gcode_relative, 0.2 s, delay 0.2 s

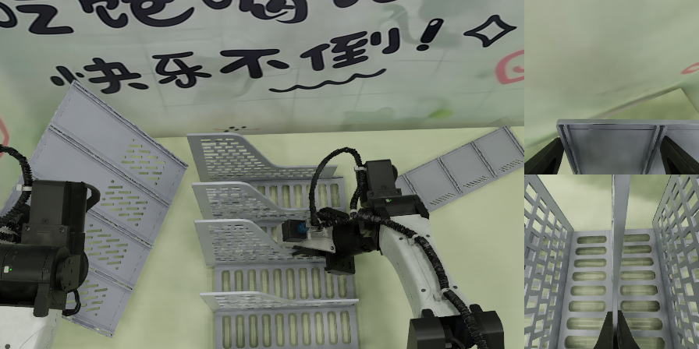R 288 -97 89, 0 72 -70, 100 -1 -1, 3. L 260 326 276, 28 70 -66, 93 -37 0, 87. Camera 56 -22 1050, 36 -2 -93, -5 -100 0

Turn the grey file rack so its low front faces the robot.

T1 G91 G1 X0.0 Y0.0 Z0.0 A0.0 B0.0 C0.0 S0.0
T2 G91 G1 X5.9 Y0.2 Z28.1 A2.5 B-1.5 C-2.7 S70.4
